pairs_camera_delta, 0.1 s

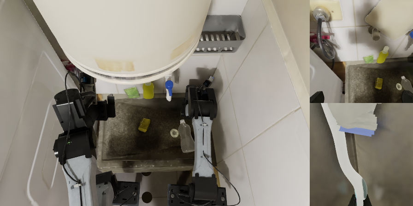R 276 -70 1179, 62 -45 64, 73 63 -27, 9. L -187 -21 697, 4 -50 87, 100 5 -2, 92. Camera 1097, 1 -44 -90

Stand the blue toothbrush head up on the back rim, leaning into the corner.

R: position x=+1 y=-1 z=-2 rotation rx=+0.3 ry=+0.4 rz=+0.4 grip=-3 | L: rotation rx=+0.1 ry=+0.0 rz=+0.0
